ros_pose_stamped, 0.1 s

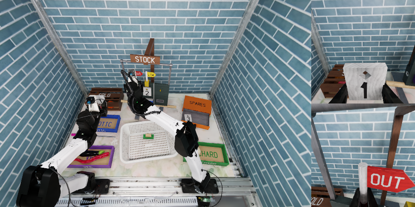R 490 68 391, 100 7 2, 7 -100 0, 10. L 398 273 290, 100 0 0, 0 -100 0, 51. Camera -126 -51 893, 64 -1 -76, -1 -100 1
right_pose: {position: {x: 0.4904, y: 0.0677, z: 0.3914}, orientation: {x: -0.701, y: -0.026, z: -0.712, w: 0.024}}
right_gripper: {position: 0.0103}
left_pose: {position: {x: 0.3981, y: 0.2732, z: 0.2897}, orientation: {x: -0.706, y: 0.000, z: -0.708, w: 0.003}}
left_gripper: {position: 0.0511}

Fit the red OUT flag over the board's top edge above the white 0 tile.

right_pose: {position: {x: 0.4914, y: 0.0667, z: 0.3900}, orientation: {x: -0.701, y: -0.029, z: -0.712, w: 0.022}}
right_gripper: {position: 0.0493}
left_pose: {position: {x: 0.3981, y: 0.2730, z: 0.2899}, orientation: {x: -0.706, y: 0.001, z: -0.708, w: 0.003}}
left_gripper: {position: 0.0103}
